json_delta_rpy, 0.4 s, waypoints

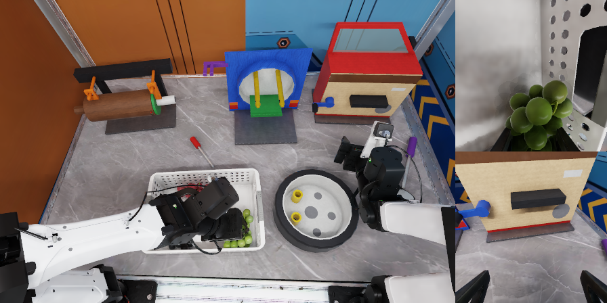R 384 -336 92, 91 -22 -34, -23 -97 -1, 99. L 156 5 53, 11 -51 -85, -2 -86 51, 41. Camera -5 -11 720, 50 7 -86, 3 -100 -6

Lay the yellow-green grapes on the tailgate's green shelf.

{"left": {"position": {"x": 8.1, "y": -12.9, "z": 89.4}, "rotation": {"roll": -2.7, "pitch": -1.7, "yaw": 0.0}, "grip": 0.00}}
